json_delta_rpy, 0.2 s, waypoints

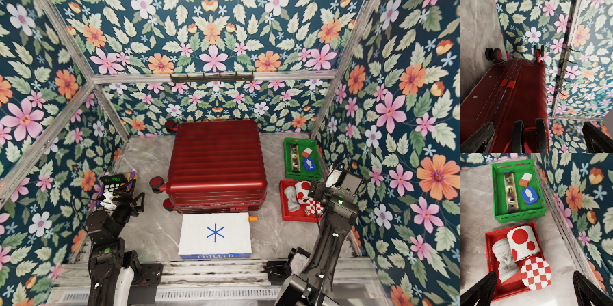R 235 -430 220, 66 -24 -71, -35 -94 0, 83. L 256 290 224, 97 -22 -6, 6 0 100, 91. Camera -135 -72 897, 64 0 -77, -2 -100 -2

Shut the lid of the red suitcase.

{"right": {"position": {"x": 0.1, "y": -0.1, "z": -0.1}, "grip": 0.89}, "left": {"position": {"x": 1.9, "y": 37.1, "z": 13.8}, "rotation": {"roll": -0.4, "pitch": -0.2, "yaw": 8.2}}}
